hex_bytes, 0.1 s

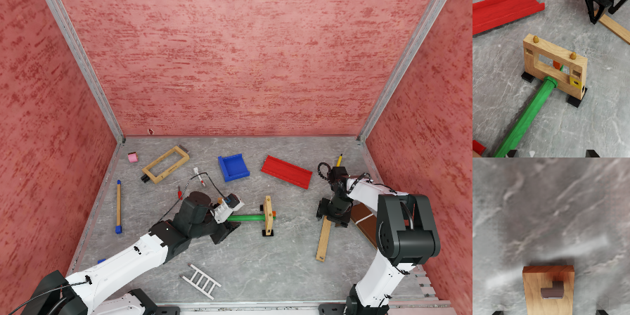R 351 869 411, 0 100 0, 92 0 -39, 59. L -1 723 347, 70 56 43, 52 0 -85, 42. Camera 885, 1 77 64, 100 -1 0

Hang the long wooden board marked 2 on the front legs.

800800800800800800CA28008008008008008008DC
